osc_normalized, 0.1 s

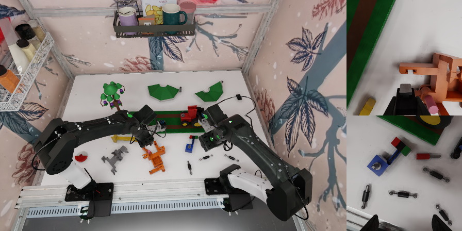R 164 -225 132, 23 11 -97, 42 -91 -1, 63. L 212 46 74, 12 -24 -96, -90 -43 -1, 23. Camera -193 -48 893, 55 -3 -83, -4 -100 0

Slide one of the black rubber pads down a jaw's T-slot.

[0.000, 0.000, 0.000, 0.000, 0.000, 0.000, -0.33, -0.004, -0.001, -0.010, 0.009, 0.002, -0.004, 0.74]
